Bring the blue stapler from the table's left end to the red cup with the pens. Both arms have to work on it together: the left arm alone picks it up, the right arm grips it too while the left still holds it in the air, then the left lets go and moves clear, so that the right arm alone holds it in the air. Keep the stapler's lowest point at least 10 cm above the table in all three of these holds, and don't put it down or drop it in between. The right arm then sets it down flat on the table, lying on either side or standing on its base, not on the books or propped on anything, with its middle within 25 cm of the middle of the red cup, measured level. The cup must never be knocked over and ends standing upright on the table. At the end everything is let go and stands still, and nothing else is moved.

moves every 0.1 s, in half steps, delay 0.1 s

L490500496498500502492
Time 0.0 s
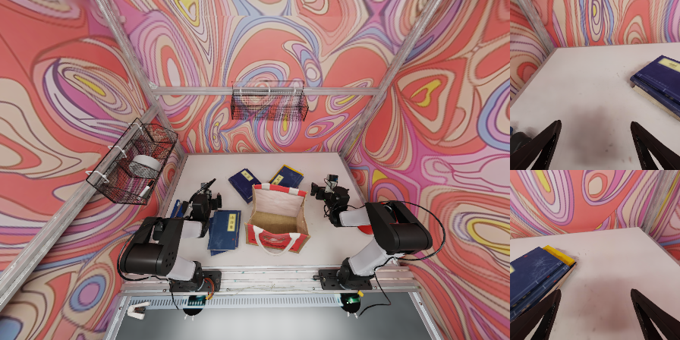C550 R591676370503535594600506495093 L437681358490545589599506508093

L479498491493500503492
L451502478487502504500
L426502468481504507500
L406516454472506508500
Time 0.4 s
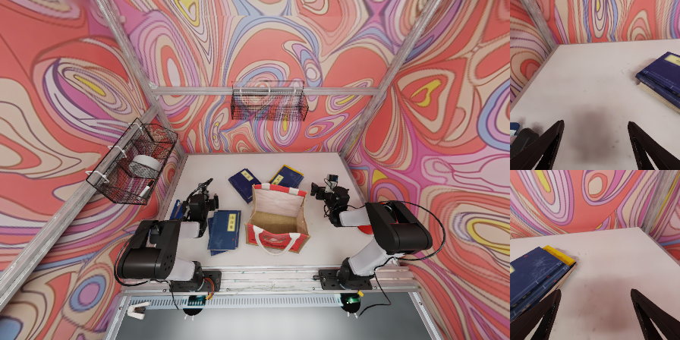C550 R591676370503535594600506495093 L432681356488548587599507510086

L402534443464512508500
L402540441463518506500
L404534444465520502500
L420520455472524499500
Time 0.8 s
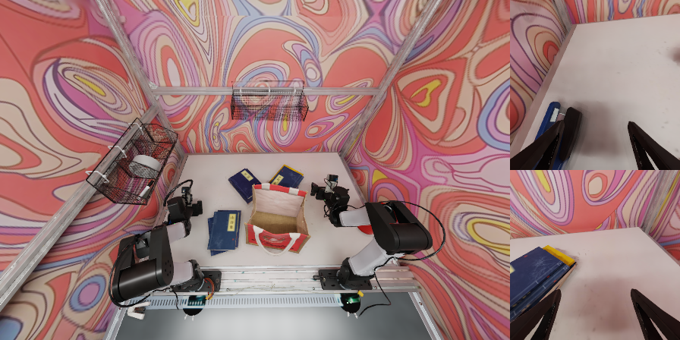C550 R591676370503535594600506495093 L411686347483561577599511513086

L435512463476524498500
L463512476481524495500
L483514483485520493500
L500500500500500500500
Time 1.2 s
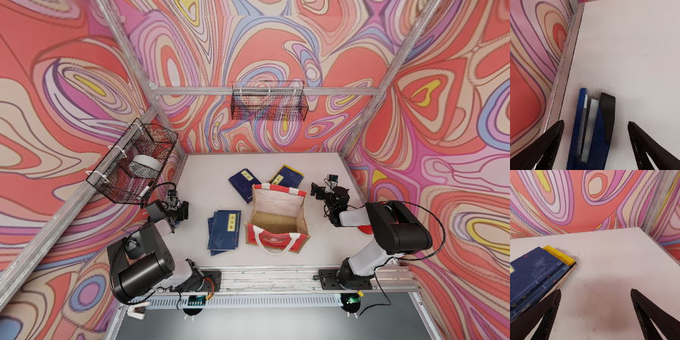C550 R591676370503535594600506495093 L398688341485569571599512508086

L500500500500500500500
L502494502
L498494502
L497492504
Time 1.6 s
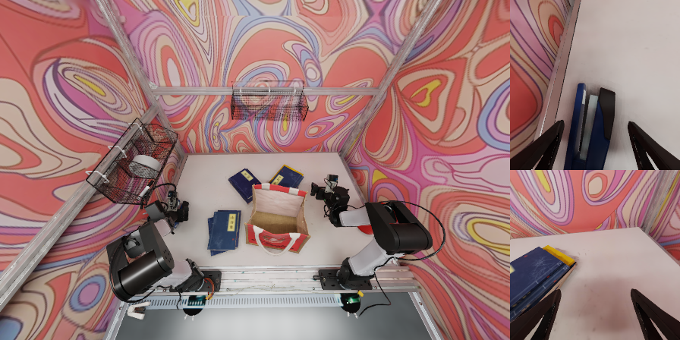C550 R591676370503535594600506495093 L398689340487571569599511508086

L497490504
L495496507506498503507
L492502509508498501507
L491510517506504501500
L493522521504510499500
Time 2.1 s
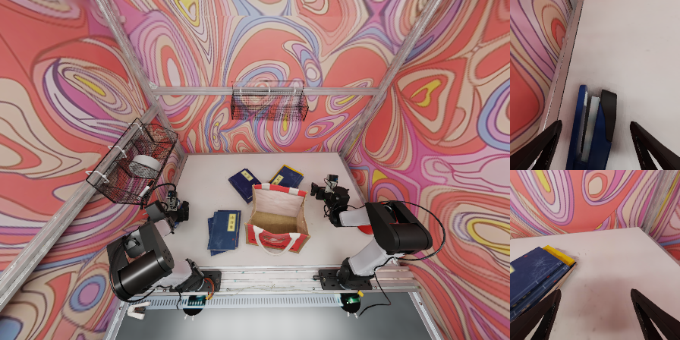C550 R591676370503535594600506495093 L398689340485570570599512508092

L495522532502516498500
L493512545506520501500
L488500549508516503500
L491496545510512504500
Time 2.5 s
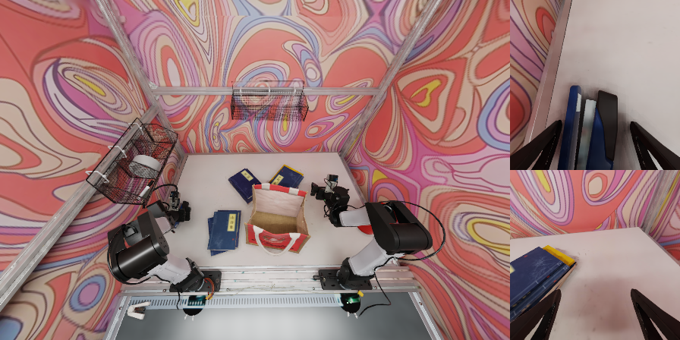C550 R591676370503535594600506495093 L398695343491572569600509503092

L497498532508508503500
L498496526506506503500
L498494522506506503500
L497492520506506503500
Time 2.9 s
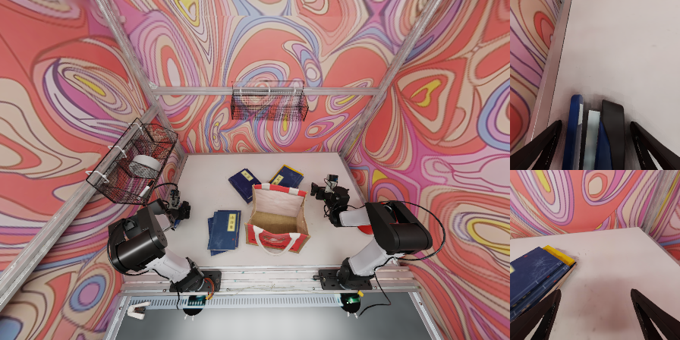C550 R591676370503535594600506495093 L397696346492571570599510501092

L497492516504504503500
L498494514504504503500
L498494514504504501500
L498494512504504501500
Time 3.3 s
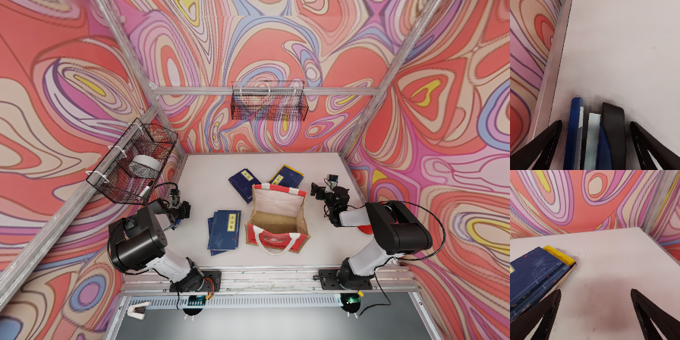C550 R591676370503535594600506495093 L396696347492570571599510501092

L500494510
L501496506
L501498504
hold
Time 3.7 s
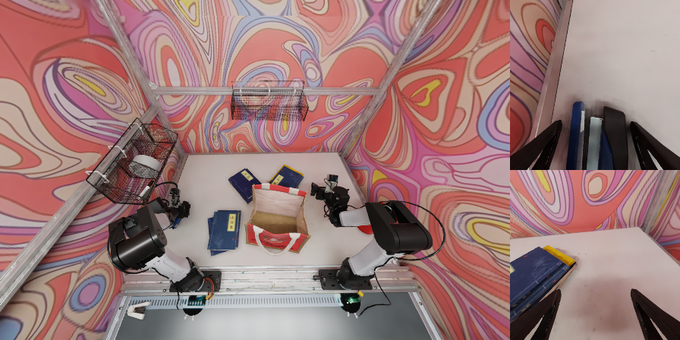C550 R591676370503535594600506495093 L396695348492569572599511500092

hold
hold
hold
L500500500500500500460
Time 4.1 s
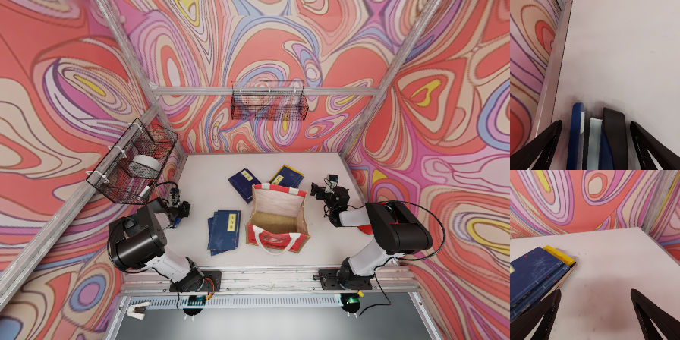C550 R591676370503535594600506495093 L396695348493569572599511500092

L500500500500500500460
L500500500500500500460
L500500498500500500460
L500500498500500500460
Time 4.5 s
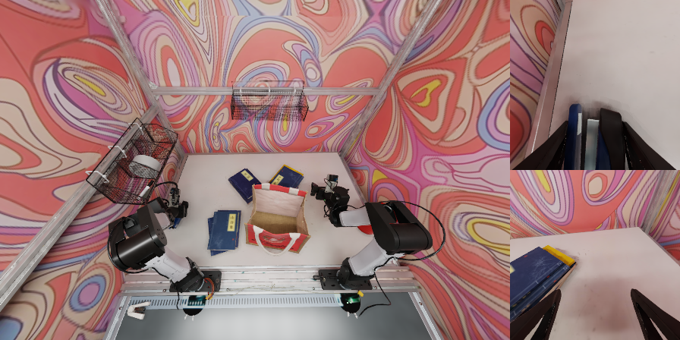C550 R591676370503535594600506495093 L396695348493569572599511499067

L500500498500500500460
R500494500499498504500 L504494499499500506490
R498486500499496506500 L508488499500500512490
R488466500497490516500 L526482502500500522490
R477444502500484524500 L542478503501498531490
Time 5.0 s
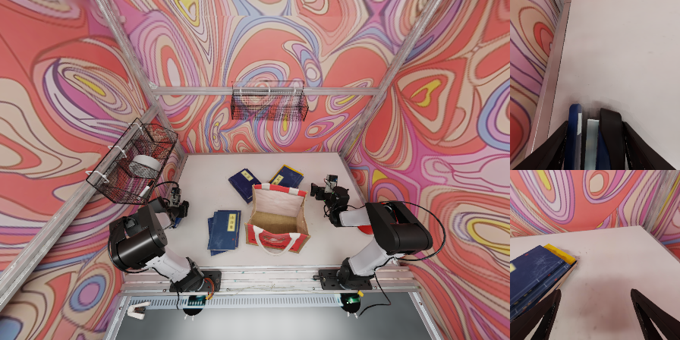C550 R590676370501536593600507496093 L398695349492569572599513498067

R462426508499478532500 L558464507502496527490
R450422510498474538500 L561448514505492521490
R436432508491470541500 L571422524504488501490
R429442503487468544500 L583406526503488482490
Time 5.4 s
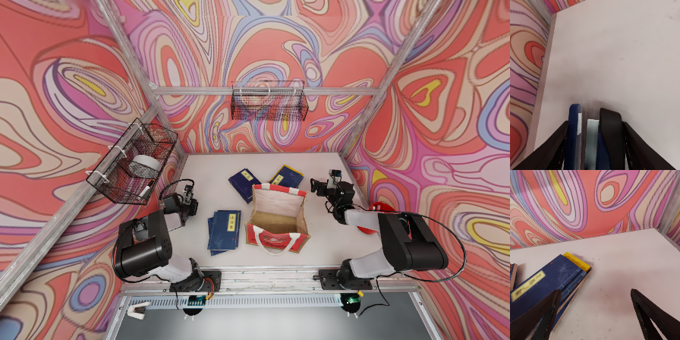C550 R585666371487534593598521506093 L411690352489568572597523492067

R423448502485468544500 L589404529499490459490
R419446499485466544500 L586404530495490442490
R415444498485466544500 L588416522491494430490
R411438498485466544500 L596426518490500423490
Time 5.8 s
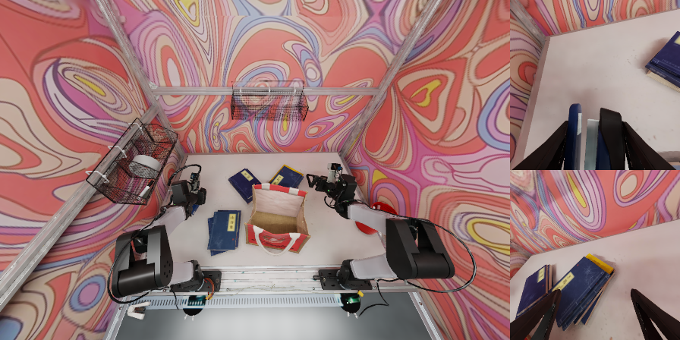C550 R575659372467535588590541517093 L426675359501567575599507492067

R411434500485466544500 L612424520491506421490
R413434498485466542500 L625416529493510420490
R413438498483466542500 L634412538495512418490
R413444498479464541500 L637416543495512418490
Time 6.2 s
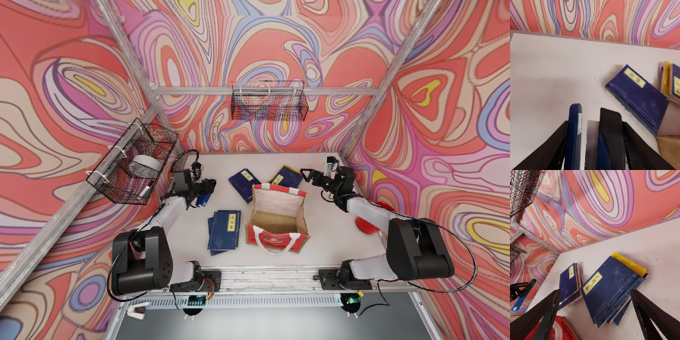C550 R563650373447531579576559527093 L443662365528563572595472487067

R411452500477464539500 L637420543493512418490
R413452498475464539500 L638412549497512418490
R414452496475464539500 L635398556503510419490
R415448496476464537500 L634388560505510418490
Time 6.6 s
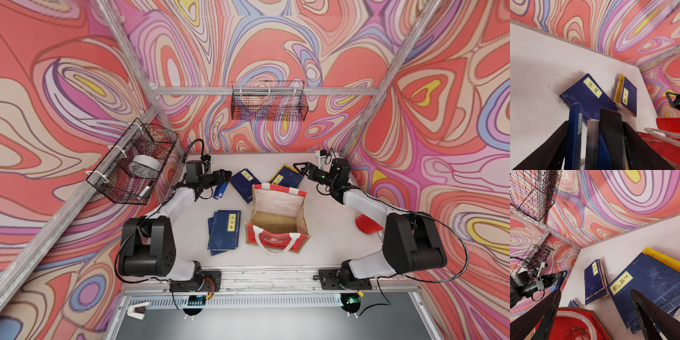C550 R550643373430526566558575532093 L465654371555551566577438483067

R415446498476464537500 L632378560507510418490
R413446498474462534500 L630370560510510416490
R415446498474462534500 L626364557512510417490
R415446496474462532500 L623358555512510417490
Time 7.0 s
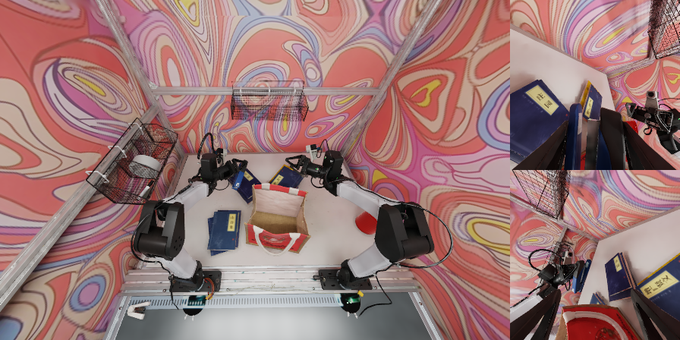C550 R537636374416519550539587531093 L486645380574528561548414482068

R424450496477466529500 L606360546513508423490
R432450497480470525500 L589364539512506429490
R450458498487476520500 L558382528513502443490
R466464498491482515500 L535400522511500455490
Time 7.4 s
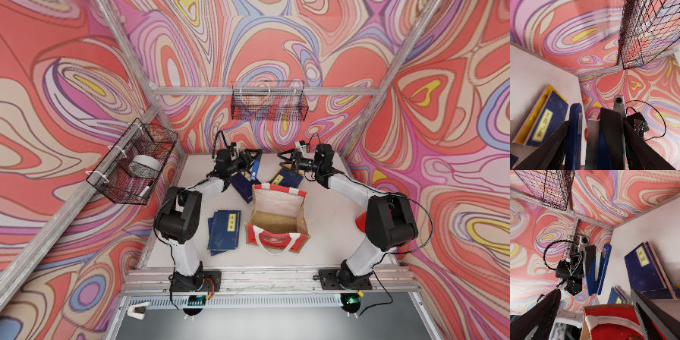C550 R526632374408514536524594525093 L504634386583505556519404480068

R482474499496488510500 L510424514511496469490
R490478500501492506500 L496440510509494479490
R492482501503496505500 L491452507510494487490
R493484503504496503500 L493458507510494489490
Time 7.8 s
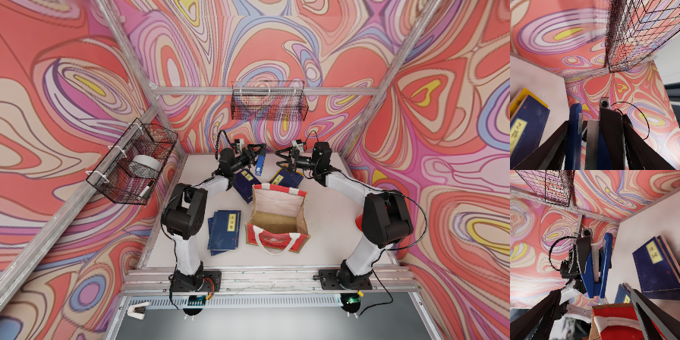C550 R523629374405510530517596521093 L509627388583492555504402479067

R493484503506496503500 L493462507510494491490
R493486503506496503500 L493462507510494491490
R494488501 L493468505507494493490
R496492499 L495478503505496495490
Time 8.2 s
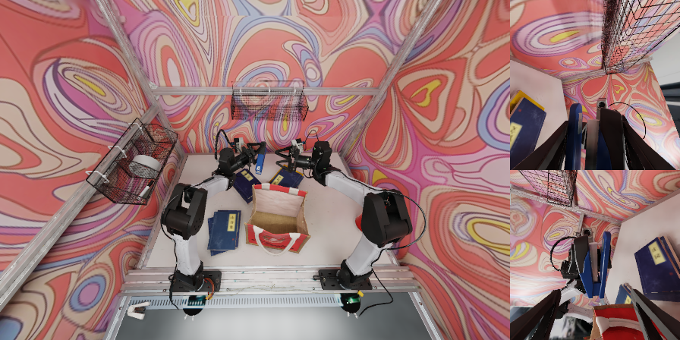C550 R522628374405509529516596522093 L509624388582488555502403477067

R498494500 L498488502
L498492500
L500494500
hold
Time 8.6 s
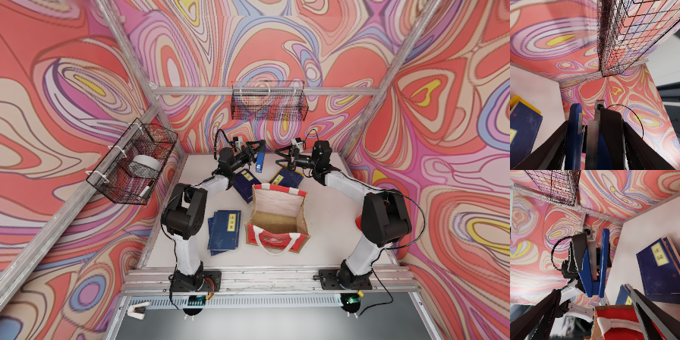C550 R522627374404508528515596523093 L508622389581486557500403475067

hold
hold
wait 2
R487496504
R473490506498498500500
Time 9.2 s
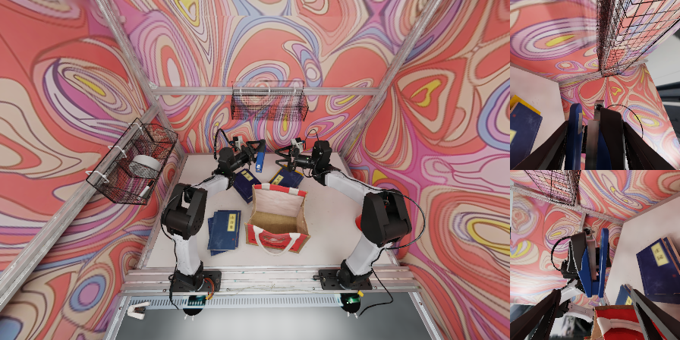C550 R522627374404508528515596524093 L508622389581486557500403475067

R452490510496494501500
R439496512494494501500
R441508515492494501500
R447516516490498500500
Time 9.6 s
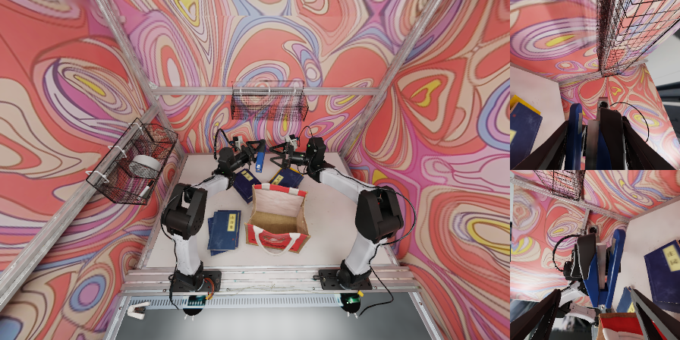C550 R514624375403506523512596526093 L508622389581486557500403475067

R459514516490500498500
R465510515492502499500
R474504512496504499500
R480506511496506497500
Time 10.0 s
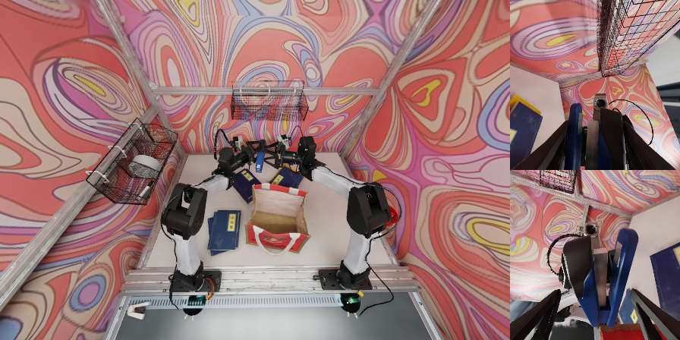C550 R506625377402506520511597524093 L508622389581486557500403476067

R490508511496506497500
R496506510496506497500
R501508508496504497500
R501508506496504497500
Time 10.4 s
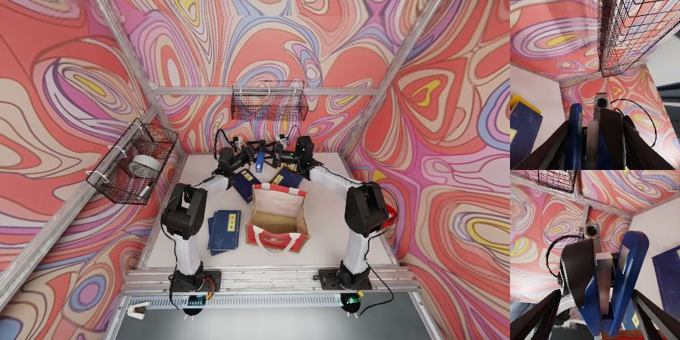C550 R504625377402506520511597524093 L508622389581486557500403476067

R501508506
R501508504
R499506504
R499504504
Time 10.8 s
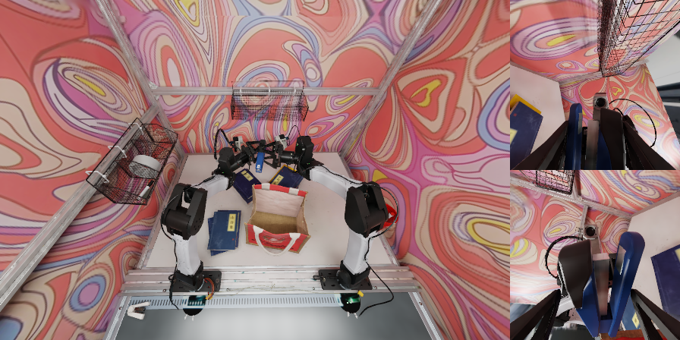C550 R504626378403507521512597523093 L508622389581486557500403476067

hold
hold
hold
hold
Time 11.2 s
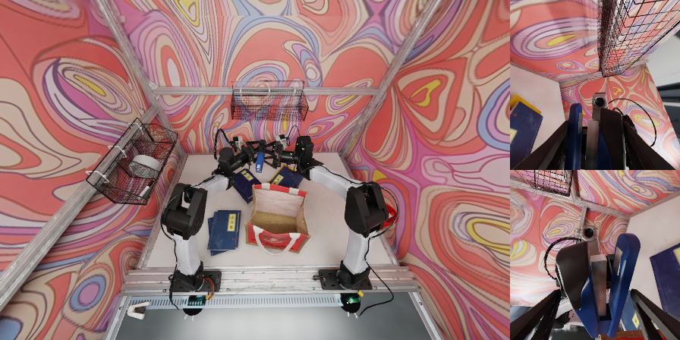C550 R505626378403508522512597522093 L508622389581486557500403476067

R500502500500500500460
R500502500500500500460
R500508498498500500460 L498494498
R499504496500498500460 L500506500
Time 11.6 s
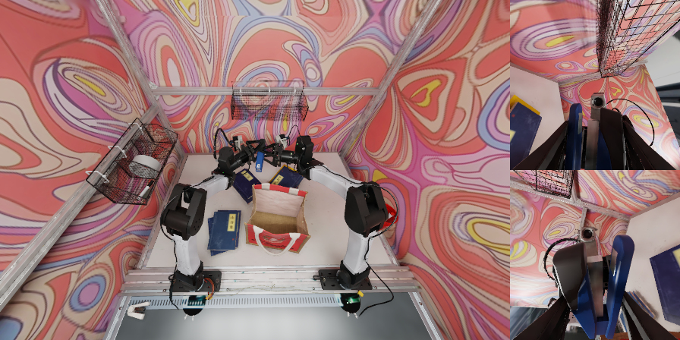C550 R505626379403507523512597522062 L508621389581486557500403476068

R499504496500498500460 L500506498
R499504496500498500460 L500506500
R499504496 L500506500
R499504496 L500506498
R499504496 L500506498
R499504496 L500506500
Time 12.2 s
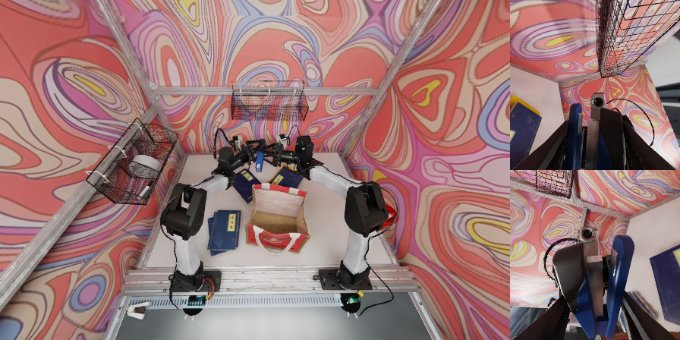C550 R505626379403507523512597522062 L508621389581486557500403476068

R499504496 L500506500
R498504498 L500506500
R498504498 L500508500
R498504498 L500506500
